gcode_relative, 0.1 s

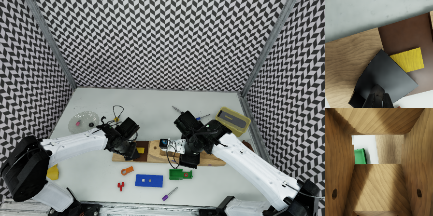R 195 -135 177, 20 17 -97, 98 -12 18, 76. L 257 119 59, 26 -7 -96, -26 -96 0, 10. Camera -110 -51 817, 65 2 -76, 4 -100 1

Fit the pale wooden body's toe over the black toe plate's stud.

T1 G91 G1 X0.0 Y0.0 Z0.0 A0.0 B0.0 C0.0 S35.7
T2 G91 G1 X-0.5 Y0.6 Z5.0 A-0.1 B0.3 C0.0 S0.0
